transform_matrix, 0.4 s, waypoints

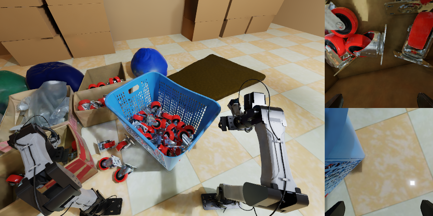R 279 -350 297, 46 2 -89, 1 -100 -2, 92. L 163 524 182, -9 19 -98, 26 -94 -21, 91. Camera -90 13 833, 68 -4 -73, -4 -100 1
right matrix: 0.886 0.010 0.464 0.279 0.000 -1.000 0.021 -0.350 0.464 -0.019 -0.886 0.297; gripper: 0.092
left matrix: 0.961 0.261 -0.088 0.163 0.273 -0.943 0.191 0.524 -0.034 -0.207 -0.978 0.182; gripper: 0.091

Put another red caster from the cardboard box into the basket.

right matrix: 0.885 0.011 0.465 0.279 0.001 -1.000 0.021 -0.351 0.465 -0.018 -0.885 0.298
left matrix: 0.960 0.202 -0.192 0.157 0.233 -0.960 0.153 0.522 -0.153 -0.192 -0.969 0.151; gripper: 0.092
